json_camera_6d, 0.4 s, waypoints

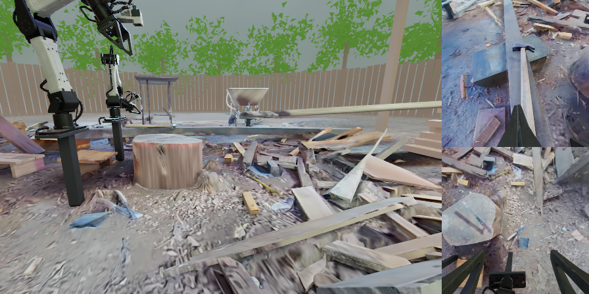R -345 -355 739, 48 85 23, 10 20 -97, 94. L -631 -266 1584, 78 50 38, 26 29 -92, 0. Camera 404, 0 -98 -22
{"right": {"position": [-0.345, -0.355, 0.739], "rotation": [0.873, -0.487, -0.009, 0.102, 0.202, -0.974], "gripper": 0.094}, "left": {"position": [-0.631, -0.266, 1.584], "rotation": [0.568, -0.817, -0.097, 0.261, 0.290, -0.921], "gripper": 0.000}}

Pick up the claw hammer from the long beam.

{"right": {"position": [-0.345, -0.355, 0.740], "rotation": [0.873, -0.487, -0.009, 0.102, 0.202, -0.974], "gripper": 0.094}, "left": {"position": [-0.631, -0.260, 1.568], "rotation": [0.598, -0.801, -0.010, 0.256, 0.203, -0.945], "gripper": 0.000}}
